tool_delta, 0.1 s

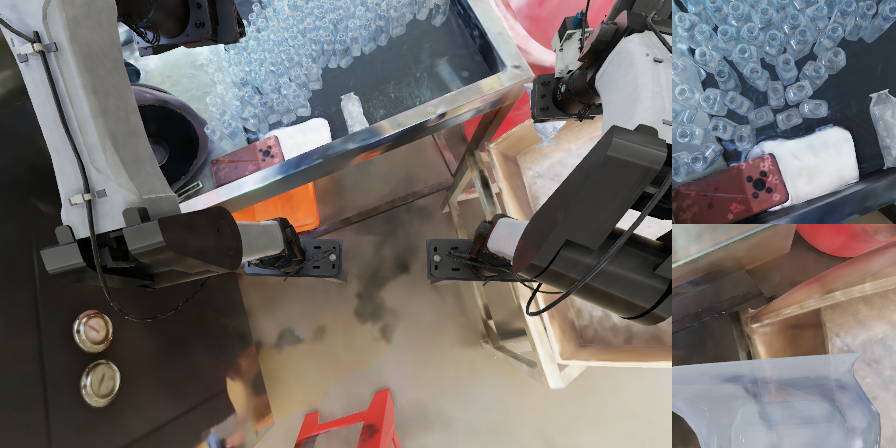R 282 564 323, 5 95 32, 100 -4 -5, 37. L -238 348 360, 3 88 47, 100 -2 -2, 92. Camera 669, -16 96 22, 99 17 0

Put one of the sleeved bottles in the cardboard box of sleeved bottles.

R481515510510500485488 L500500500
